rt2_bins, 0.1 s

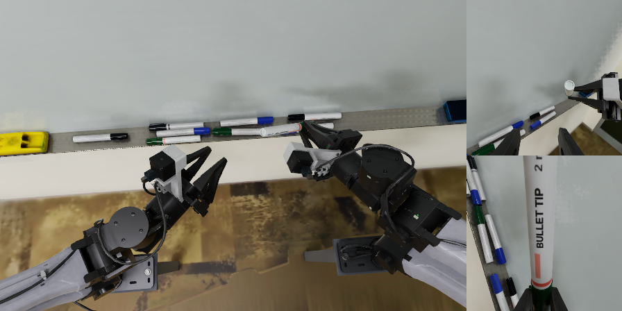R 244 -135 201, 81 49 -33, 53 -35 77, 17. L 188 51 241, 71 -71 -1, -68 -68 26, 37. Camera 16 21 811, 29 -1 -96, -7 -100 -1

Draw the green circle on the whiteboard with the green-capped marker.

0 126 121 125 140 142 113 255 128 128 128 128 128 128 149
